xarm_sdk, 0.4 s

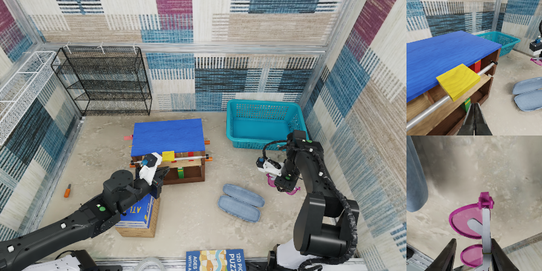R 270 -364 105, 6 -2 -100, 83 -55 6, 41. L 281 53 208, 73 -63 -26, -66 -76 0, 0. Camera -115 -61 876, 63 -1 -78, -2 -100 0
right.set_servo_cartesian([270.0, -364.1, 104.9, 176.6, -1.0, 56.7])
right.set_gripper_position(384)
left.set_servo_cartesian([281.4, 53.1, 208.1, -179.7, -74.9, -41.2])
left.set_gripper_position(0)

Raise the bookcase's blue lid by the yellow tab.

right.set_servo_cartesian([219.9, -248.3, 112.3, 172.7, -2.5, 58.8])
right.set_gripper_position(0)
left.set_servo_cartesian([281.4, 53.0, 208.5, -179.8, -75.0, -41.1])
